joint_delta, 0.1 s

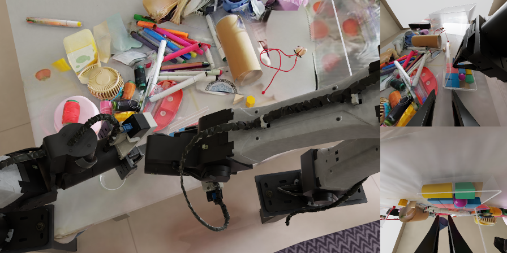R joints 79 82 39 -41 35 -107, 136 -105 53, 58 -2 -81, -6 100 -7, 16. L joints -70 85 13 47 -6 6, 136 -11 76, 40 -81 -42, -91 -38 -14, 30. Camera -107 -52 700, 37 -5 -93, -14 -99 0

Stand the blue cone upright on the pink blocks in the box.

R483508472550493475498 L500500500500500500499
